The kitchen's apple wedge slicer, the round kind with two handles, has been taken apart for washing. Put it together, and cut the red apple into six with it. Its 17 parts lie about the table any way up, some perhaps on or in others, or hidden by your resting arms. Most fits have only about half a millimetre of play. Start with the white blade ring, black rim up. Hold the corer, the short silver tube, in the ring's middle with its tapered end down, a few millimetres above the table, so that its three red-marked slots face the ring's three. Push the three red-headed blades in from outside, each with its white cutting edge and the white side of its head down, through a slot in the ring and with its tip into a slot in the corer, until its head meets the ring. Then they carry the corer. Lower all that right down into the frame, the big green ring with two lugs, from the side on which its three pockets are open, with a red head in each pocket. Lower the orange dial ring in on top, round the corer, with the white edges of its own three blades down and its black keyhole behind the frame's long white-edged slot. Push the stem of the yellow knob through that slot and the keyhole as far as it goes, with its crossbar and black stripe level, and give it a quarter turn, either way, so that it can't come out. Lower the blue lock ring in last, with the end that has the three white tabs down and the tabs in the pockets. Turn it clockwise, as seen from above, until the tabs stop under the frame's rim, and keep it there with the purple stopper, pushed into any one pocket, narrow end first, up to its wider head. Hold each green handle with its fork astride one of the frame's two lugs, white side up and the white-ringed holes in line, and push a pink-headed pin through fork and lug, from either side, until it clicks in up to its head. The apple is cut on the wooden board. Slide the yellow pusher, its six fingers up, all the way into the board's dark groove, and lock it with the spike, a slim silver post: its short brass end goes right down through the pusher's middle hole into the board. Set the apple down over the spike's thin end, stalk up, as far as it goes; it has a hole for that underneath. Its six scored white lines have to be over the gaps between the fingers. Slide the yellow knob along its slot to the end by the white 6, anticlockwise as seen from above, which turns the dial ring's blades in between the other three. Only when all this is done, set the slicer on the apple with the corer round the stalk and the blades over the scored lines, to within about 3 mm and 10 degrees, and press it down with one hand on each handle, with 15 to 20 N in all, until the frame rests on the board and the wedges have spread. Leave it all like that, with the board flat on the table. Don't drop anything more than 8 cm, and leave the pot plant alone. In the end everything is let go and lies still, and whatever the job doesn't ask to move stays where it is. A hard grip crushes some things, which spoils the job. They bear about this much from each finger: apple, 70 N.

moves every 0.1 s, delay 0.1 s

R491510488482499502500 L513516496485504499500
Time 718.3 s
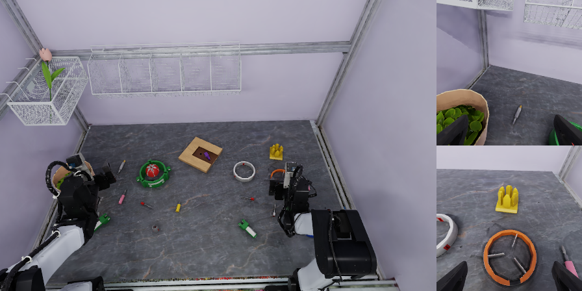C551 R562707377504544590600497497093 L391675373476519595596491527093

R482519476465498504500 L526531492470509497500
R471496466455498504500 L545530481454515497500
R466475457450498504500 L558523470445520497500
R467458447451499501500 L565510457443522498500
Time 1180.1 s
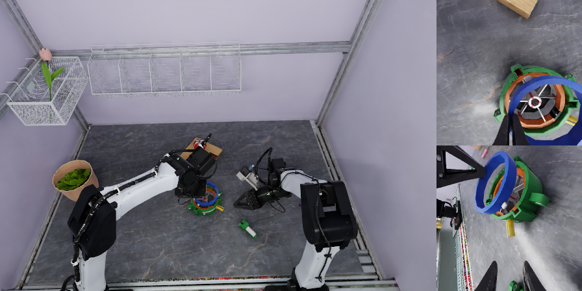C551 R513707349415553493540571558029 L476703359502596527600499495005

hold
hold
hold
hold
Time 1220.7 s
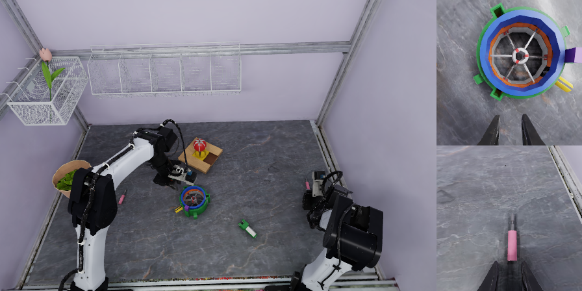C551 R588720370500559581600502499025 L456706368530595491469501405026

R504500512 L436486494505468487500
R503498510 L436488488505468487506
R503498509 L436489486506468487500
R503499509 L437490481507468488505
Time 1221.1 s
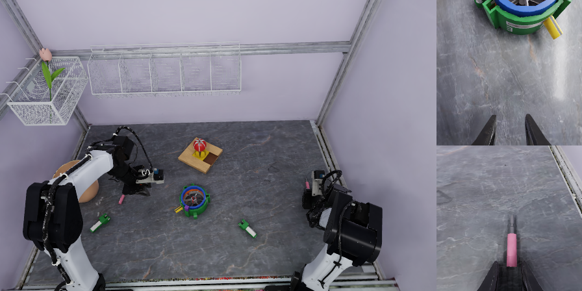C551 R588721372499559581600502499025 L430706362538592503506501400033

R503499509 L439492477507468488500
R502499507 L441495472508467488500
R501499504 L442497470509466488500
R501499502 L447500468509466489500
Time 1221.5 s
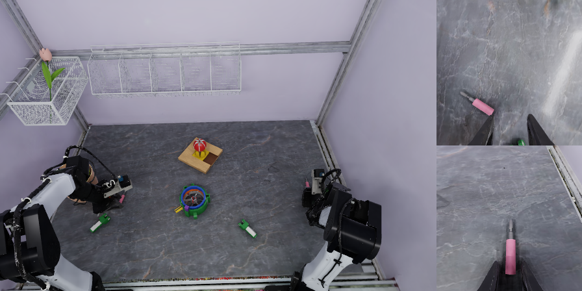C551 R588720373500558581600501499025 L406708351541589521544501410037

L450501468509467491500
L463501473508474493500
L473500479507479494500
L488497492507489496500
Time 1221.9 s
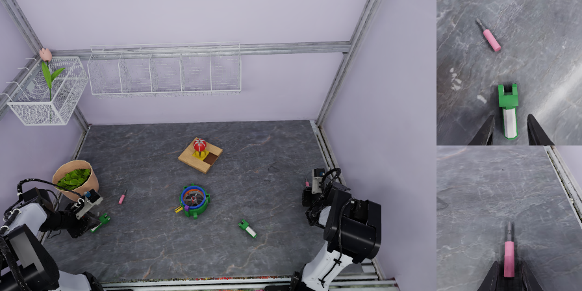C551 R589720374501558582600501498025 L389712337536585538574498433037

L498494500506496497500
L502492505506500499500
L503491505506501499500
L502491505506501499500
